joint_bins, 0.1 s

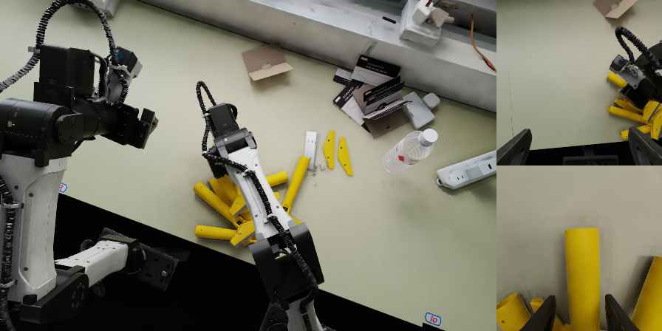R joints 46 127 101 -55 -6 -1, 313 111 39, 3 18 -98, 73 -68 -10, 47. L joints 13 78 98 -84 7 12, 276 275 302, 45 -2 -89, -1 -100 2, 94. Camera 138 -24 932, 21 9 -97, 39 -92 0

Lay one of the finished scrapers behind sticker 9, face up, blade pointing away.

128 128 128 128 127 128 125 128 128 128 128 128 128 255
